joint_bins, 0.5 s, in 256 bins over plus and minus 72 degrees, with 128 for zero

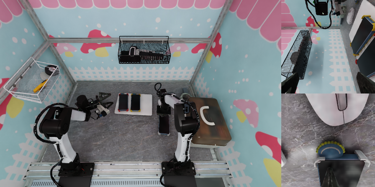R joints 9 114 78 -53 0 16, 357 -248 31, -1 0 -100, -12 -99 0, 0. L joints -3 110 45 65 63 90, 413 135 173, 41 -91 -1, -2 1 -100, 100. Camera -115 -71 896, 63 -1 -78, -1 -100 1

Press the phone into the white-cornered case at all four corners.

121 120 133 115 128 121 0 128 128 128 128 128 128 255
